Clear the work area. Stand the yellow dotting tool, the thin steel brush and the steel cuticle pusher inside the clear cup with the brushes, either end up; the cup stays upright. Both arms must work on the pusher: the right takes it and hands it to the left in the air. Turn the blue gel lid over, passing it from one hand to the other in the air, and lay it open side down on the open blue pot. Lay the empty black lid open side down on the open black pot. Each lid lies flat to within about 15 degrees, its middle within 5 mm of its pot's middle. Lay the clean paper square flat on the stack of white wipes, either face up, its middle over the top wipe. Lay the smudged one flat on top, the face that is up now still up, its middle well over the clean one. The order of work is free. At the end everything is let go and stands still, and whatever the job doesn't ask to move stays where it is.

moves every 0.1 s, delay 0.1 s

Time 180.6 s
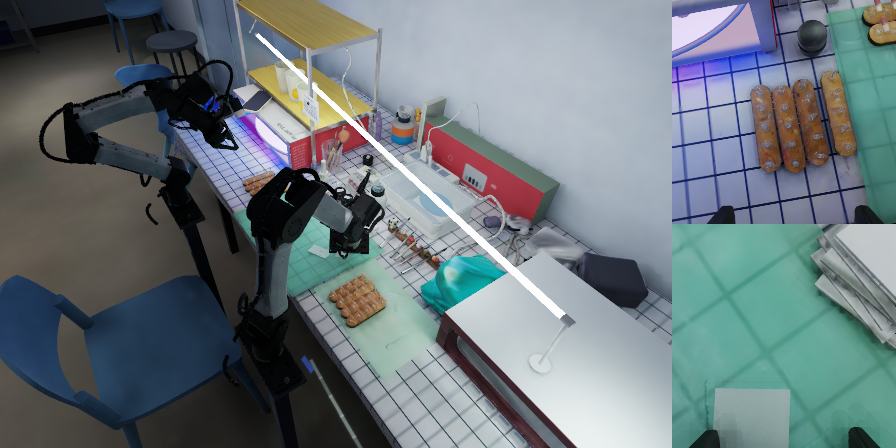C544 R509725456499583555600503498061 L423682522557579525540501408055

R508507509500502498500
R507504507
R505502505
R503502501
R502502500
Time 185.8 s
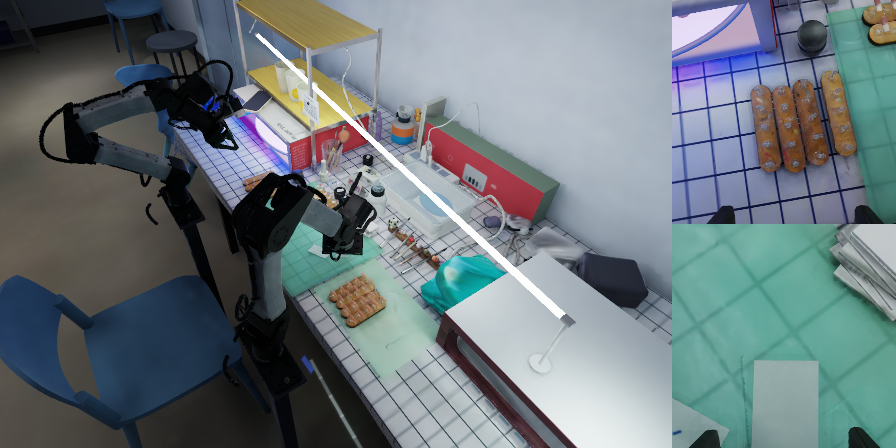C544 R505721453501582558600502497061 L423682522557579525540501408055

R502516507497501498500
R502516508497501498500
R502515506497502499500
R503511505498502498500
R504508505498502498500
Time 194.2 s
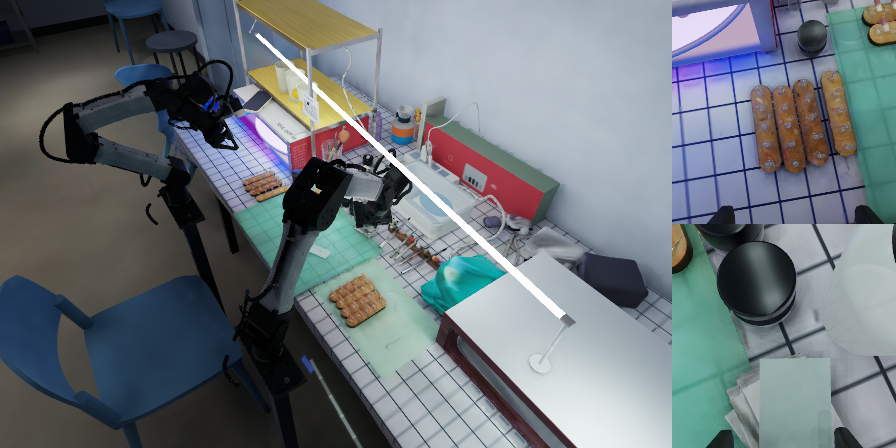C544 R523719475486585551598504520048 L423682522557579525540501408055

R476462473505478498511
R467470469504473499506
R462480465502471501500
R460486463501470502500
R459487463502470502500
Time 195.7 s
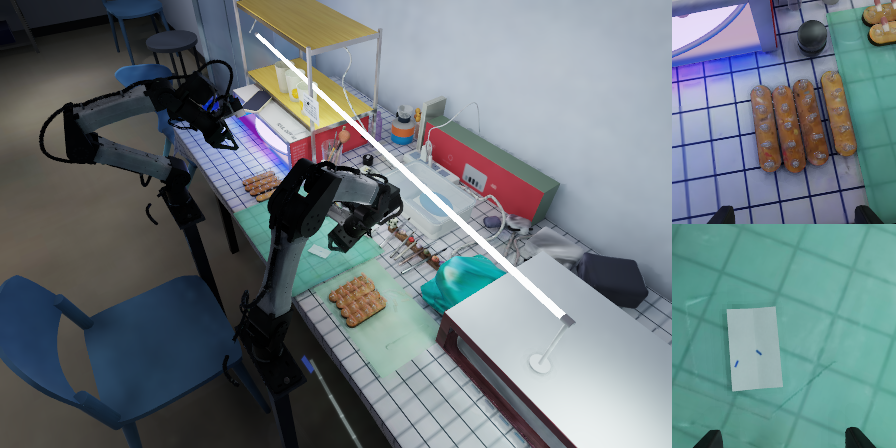C544 R501714450455584530556500583058 L423682522557579525540501408055

R484492487500495503500
R486494489500497503500
R487494491500498503500
R488493492
R490491494
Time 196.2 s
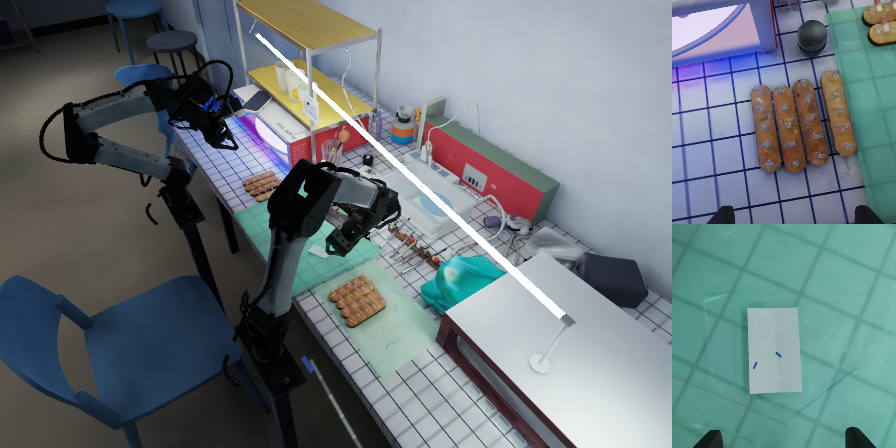C544 R499716448453584528552501585058 L423682522557579525540501408055

R491490495
R492490496
R491490496
R491490496
R492490496
R494491497
R495494497
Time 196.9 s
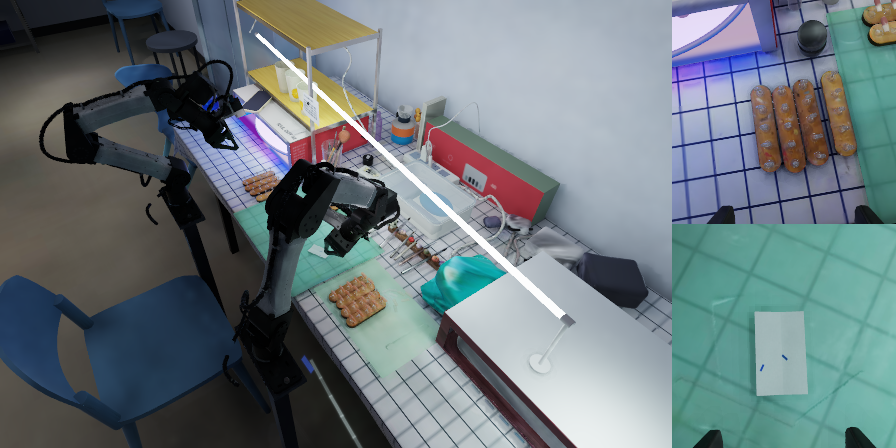C544 R498714447453583529552500586058 L423682522557579525540501408055

R495498496
R496500497
R498501498
hold
hold
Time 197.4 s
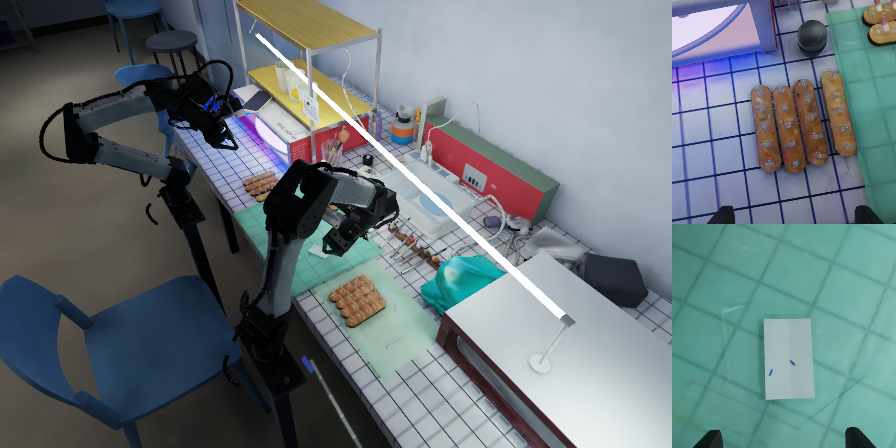C544 R497713446451583528551501586058 L423682522557579525540501408055

hold
R495511508501499499500
R492520514502499498500
R492521516502499498500
R493522519503499497500
R496523518
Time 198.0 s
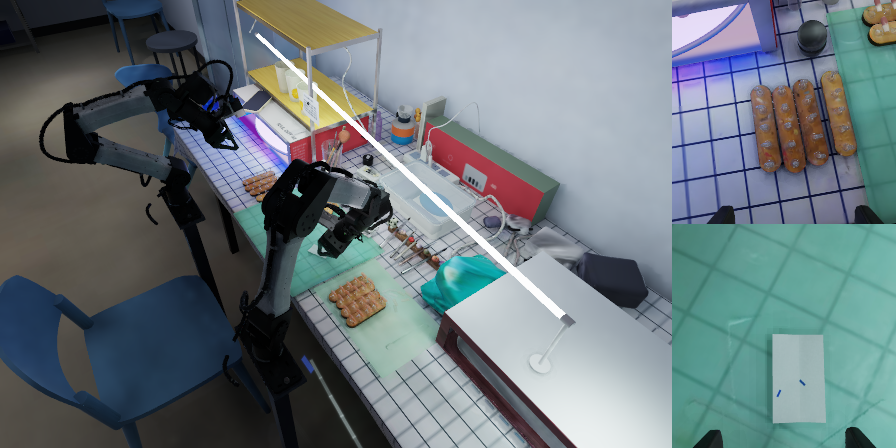C544 R493716447451583527549501587058 L423682522557579525540501408055

R495524515501501499500
R496523513
R497523512
R497522510
R498520509499501500500
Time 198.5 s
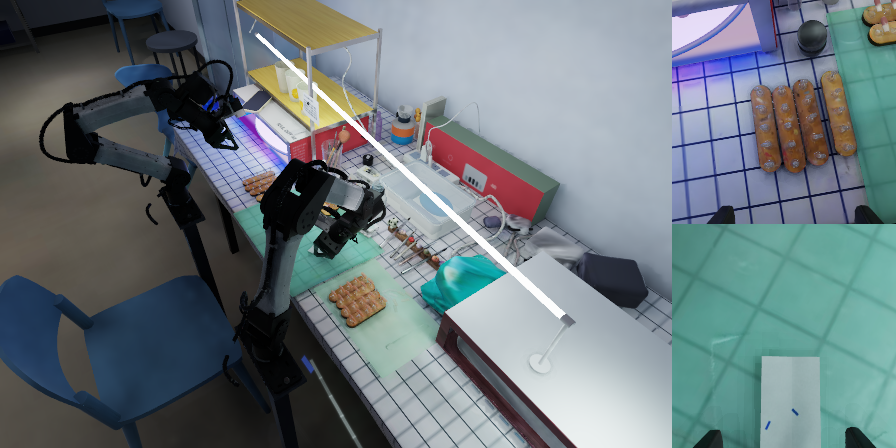C544 R490720450452583528548499588058 L423682522557579525540501408055

R498519508
R497519507499501501500
R496520506
R497518506
R499516506
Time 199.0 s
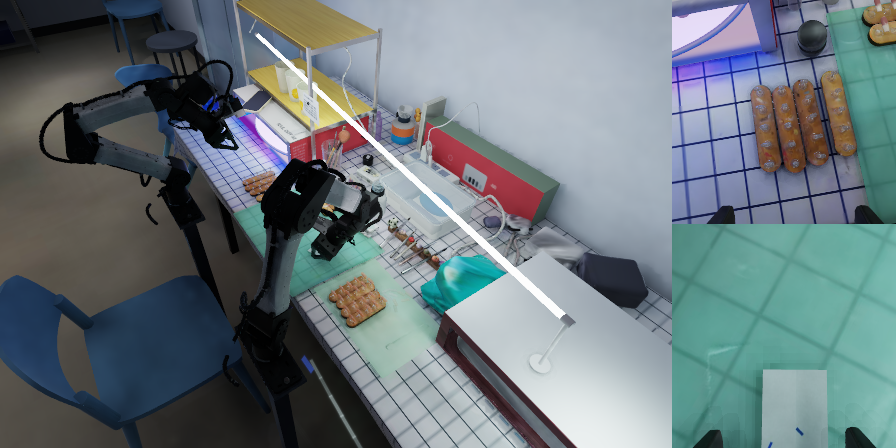C544 R488723450451583527548499588058 L423682522557579525540501408055

R501513507
R501513506
R501513506
R501513506
R501511505
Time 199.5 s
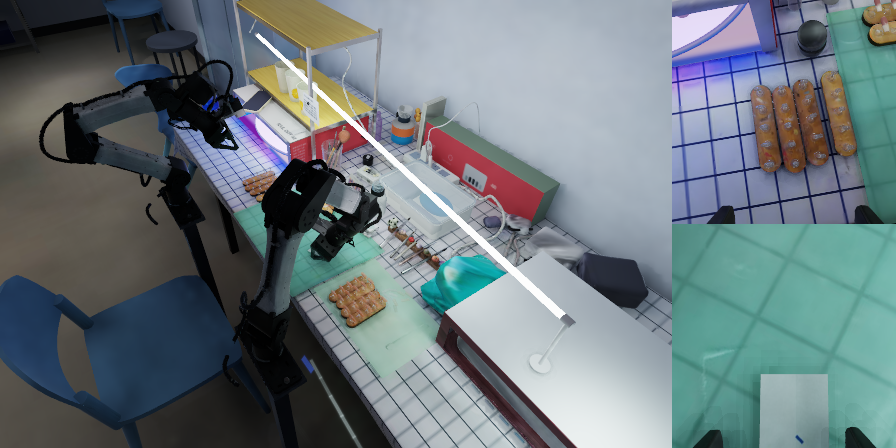C544 R488725451451583527548500588058 L423682522557579525540501408055

R501505504
R501502502
R501502501
hold
hold
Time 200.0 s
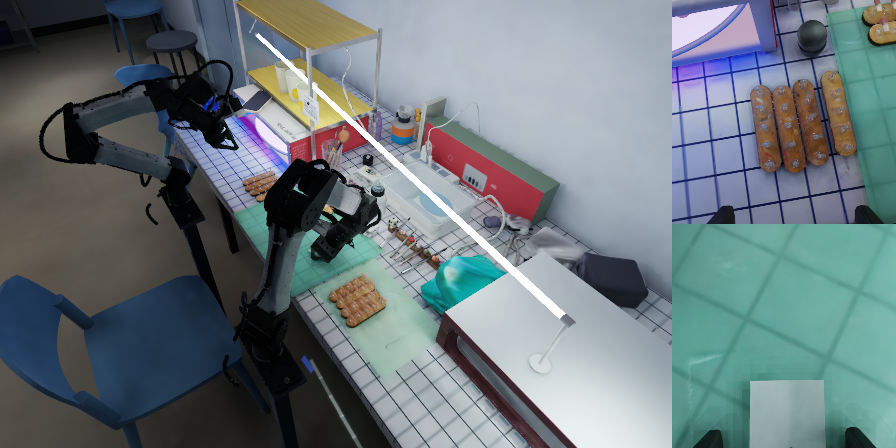C544 R488726452451582528549500587058 L423682522557579525540501408055

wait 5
R501501500499499499472
R501501500499499499472
R502501499499499499485
R502501499
R502501499
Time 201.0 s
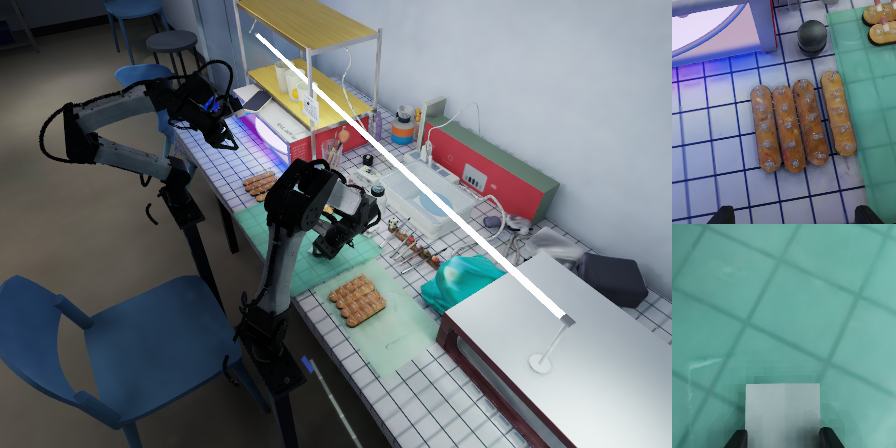C544 R488726452450582528549500587034 L423682522557579525540501408055

R502501499
R502501499499499499507
R502501499
R503483499
R503465500499500499500
R509458504499504499500
R513456506499508499500
R521458510499516499500
R529460514499522499500
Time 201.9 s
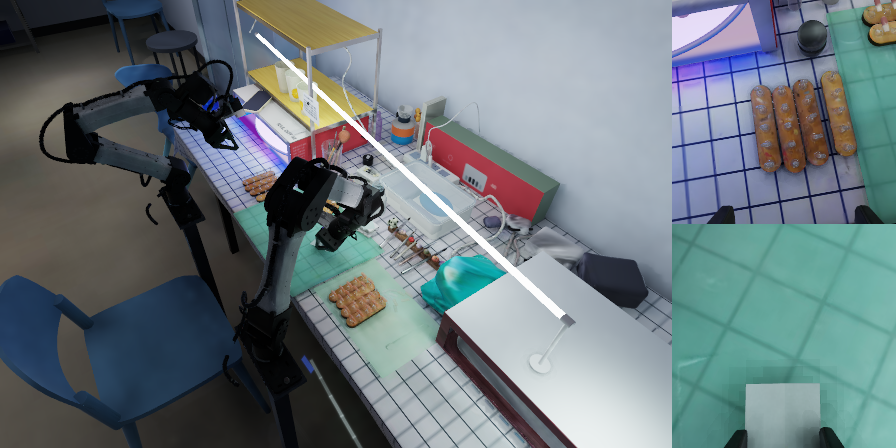C544 R490721456451582529551500586034 L423682522557579525540501408055

R535464518499526499500
R540467520499528499500
R542472522500529499500
R544477524500529499500
R545482525500530499500
